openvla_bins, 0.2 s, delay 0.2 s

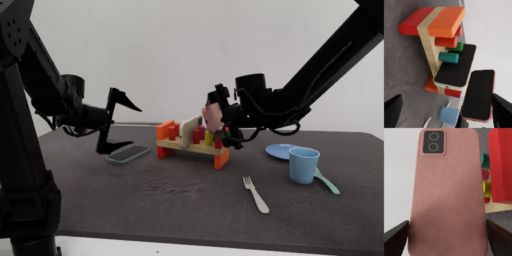R 56 -25 758, -47 2 88, 32 94 15, 74. L -163 -6 756, 72 16 68, 25 -97 -3, 87. Camera 346, 0 -96 -27

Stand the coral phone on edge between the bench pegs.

121 130 128 131 126 137 97 128 128 128 128 128 128 255
